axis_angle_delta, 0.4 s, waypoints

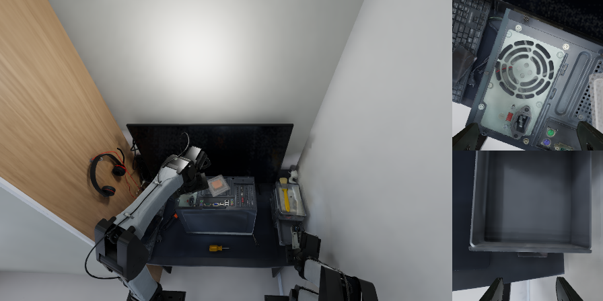R 206 -305 103, 47 -11 -87, -1 -99 12, 49. L 359 152 340, 30 13 -95, 37 -93 -1, 91. Camera -44 -24 984, 70 4 -71, 4 -100 -2

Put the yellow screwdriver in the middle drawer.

right position: -0.3 6.1 0.5; rotation: -0.10 0.08 0.99 26.4; gripper: 5.0
left position: -6.0 12.9 -0.8; rotation: 0.01 -0.19 -0.98 17.2; gripper: 9.2
